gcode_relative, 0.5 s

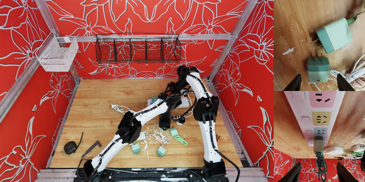R 472 -144 118, -5 56 -83, -100 -7 1, 66. L 287 -108 48, -6 -9 -99, -98 20 4, 62. Camera -134 63 880, 65 1 -76, -1 -100 -1

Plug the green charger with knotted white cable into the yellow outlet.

T1 G91 G1 X0.2 Y-0.1 Z-0.7 A0.0 B0.0 C0.0 S66.3
T2 G91 G1 X-1.9 Y-2.0 Z-25.4 A-0.1 B0.0 C-0.3 S63.2
